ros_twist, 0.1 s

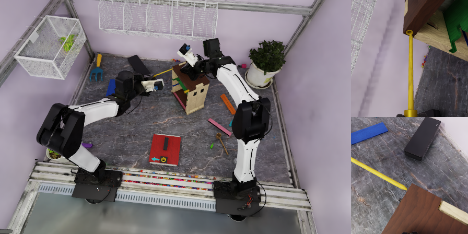R 482 -20 223, 35 72 -60, 90 -43 0, 0. L 436 121 205, 85 -46 -25, -41 -28 -87, 10. Camera -160 -30 888, 50 3 -87, 10 -100 2

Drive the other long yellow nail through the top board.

right_twist: {linear: {x: 0.000, y: 0.000, z: 0.000}, angular: {x: 0.00, y: 0.00, z: 0.00}}
right_gripper: {position: 0.000}
left_twist: {linear: {x: 0.006, y: -0.008, z: 0.003}, angular: {x: 0.00, y: 0.00, z: 0.00}}
left_gripper: {position: 0.000}
